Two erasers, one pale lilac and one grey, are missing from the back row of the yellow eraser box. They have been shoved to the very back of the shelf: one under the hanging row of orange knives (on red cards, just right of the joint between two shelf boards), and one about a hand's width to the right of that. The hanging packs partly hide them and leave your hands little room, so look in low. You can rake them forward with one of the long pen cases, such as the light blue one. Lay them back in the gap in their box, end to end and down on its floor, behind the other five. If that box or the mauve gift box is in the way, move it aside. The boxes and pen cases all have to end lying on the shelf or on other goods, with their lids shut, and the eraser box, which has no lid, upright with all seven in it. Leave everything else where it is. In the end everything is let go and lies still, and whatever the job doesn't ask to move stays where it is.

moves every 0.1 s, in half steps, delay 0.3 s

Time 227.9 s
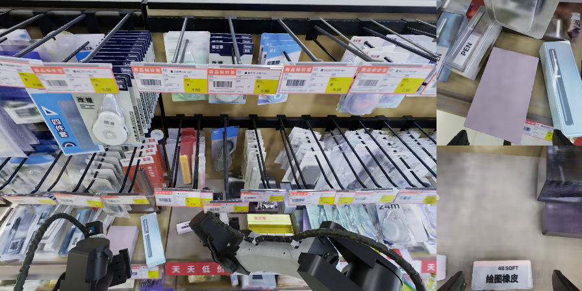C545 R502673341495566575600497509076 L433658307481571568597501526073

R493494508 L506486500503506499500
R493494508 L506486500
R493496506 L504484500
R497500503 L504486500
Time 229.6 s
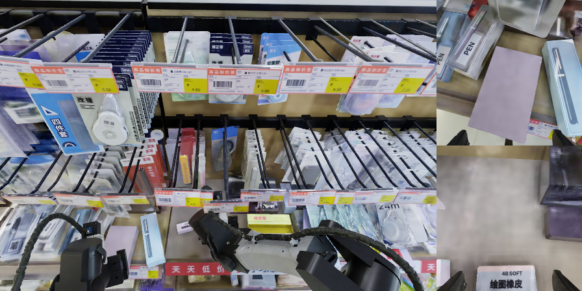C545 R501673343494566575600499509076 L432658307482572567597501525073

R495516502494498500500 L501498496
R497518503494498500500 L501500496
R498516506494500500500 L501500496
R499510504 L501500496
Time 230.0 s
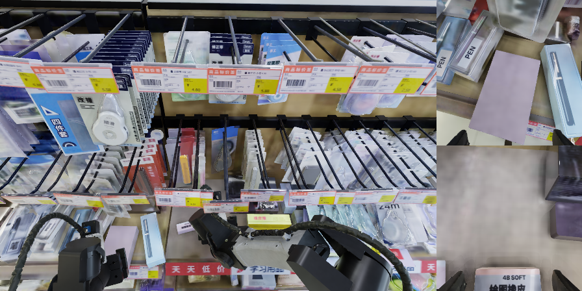C545 R501676343493569572599499510076 L432657307482571569597501525073

R497506501 L500500496
L501500496
L501500496
L501500496
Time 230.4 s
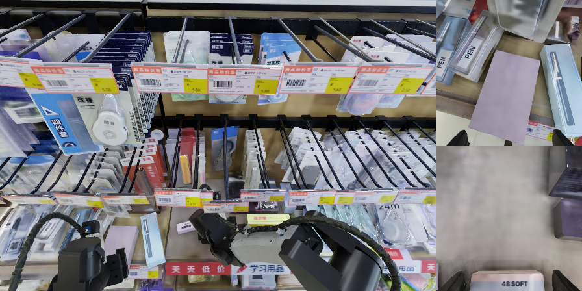C545 R501679344494571570599498510076 L432657307482571569597500525073

L500500496
L501500496
L501500496
L501500496
L501500496
L501500496
L501500496
L501500496
L500500496
R500500500500500500495 L500500496
R500500500500500500495 L500500496
R500500500500500500492 L501500496
R500500500500500500492 L501500496
R500500500500500500492 L501500496
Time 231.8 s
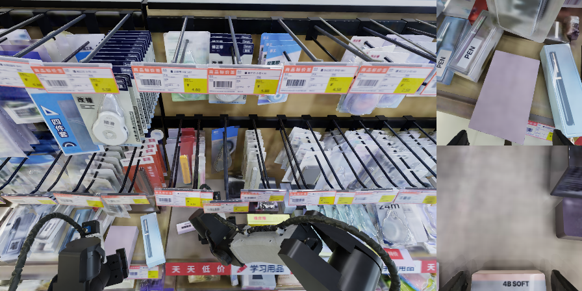C545 R500679344493571570599499511073 L432657307482571569597500525073

R500500500500500500492 L501500496
R500500500500500500492 L501500496
R500500500500500500492 L500500496
R500500500500500500492 L500500496
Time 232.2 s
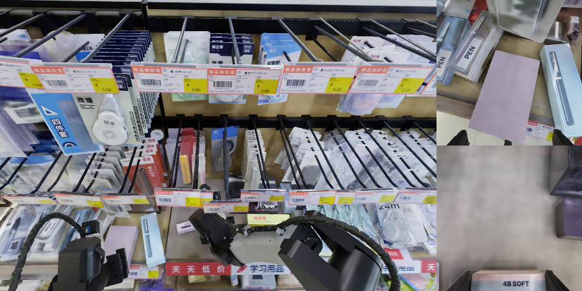C545 R500679344493571570599499511062 L432657307482571569597500525073

R500500500500500500492 L500500496
R500500500500500500492 L501500496
R500500500500500500506 L501500496
L501500496
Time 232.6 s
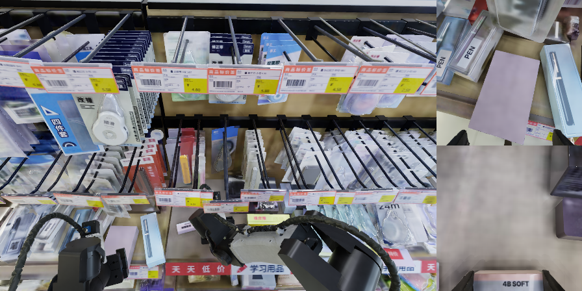C545 R500679344493571570599499511057 L432657307482571569597500525073

R506482500506500496500 L501500496
R511464498513502494500 L501500496
R508434495522500498500 L500500496
R505408493530496501500 L500500496
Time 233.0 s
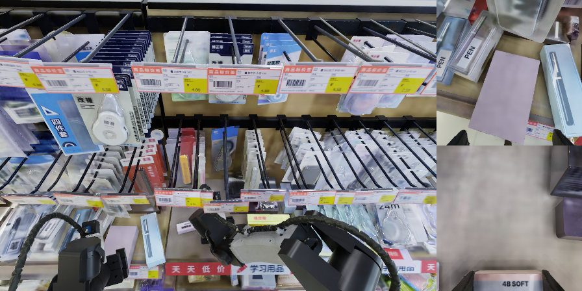C545 R500679344493571570599499511057 L432657307482571569597500525073

R531414486527496502500 L500500496
R562436483522498500500 L501500496
R592470484515502495500 L501500496
R601488490511502494500 L501500496
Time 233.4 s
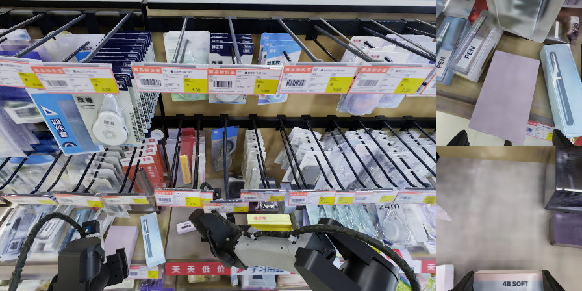C545 R500670344491565576599500512058 L432657307482571569597500525073

R582496493506500496500 L500500496
R574498492505496498500 L500500496
R569496493506494500500 L500500496
R564498491506494500500 L501500496
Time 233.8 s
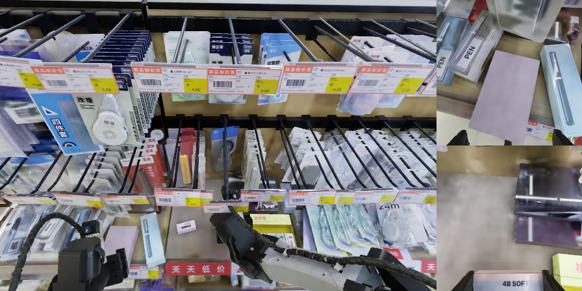C545 R513665342493560580599498510058 L432657307482571569597500525073

R563498492506492500500 L501500496
R563496492506492502500 L501500496
R554498493506492502500 L500500496
R555490496510494502500 L500500496
